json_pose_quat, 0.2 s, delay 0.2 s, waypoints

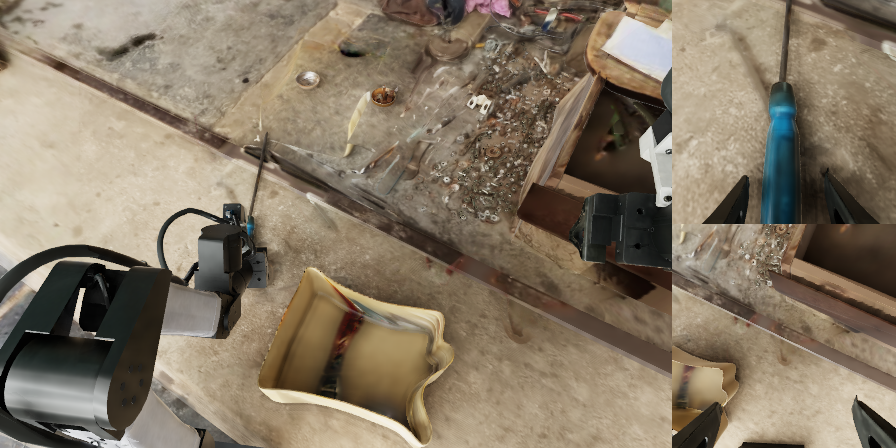R 278 -262 318, 47 2 -88, 0 -100 -2, 92. L 371 240 17, 74 9 -66, 12 -99 -1, 52. Camera 9 2 729, 53 9 -85, 12 -99 -3
{"right": {"position": [0.278, -0.262, 0.318], "rotation": [0.010, -0.971, 0.001, -0.241], "gripper": 0.092}, "left": {"position": [0.371, 0.240, 0.017], "rotation": [0.028, -0.911, -0.053, -0.409], "gripper": 0.052}}

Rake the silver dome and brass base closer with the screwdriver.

{"left": {"position": [0.379, 0.241, 0.016], "rotation": [0.024, -0.911, -0.044, -0.410], "gripper": 0.051}}
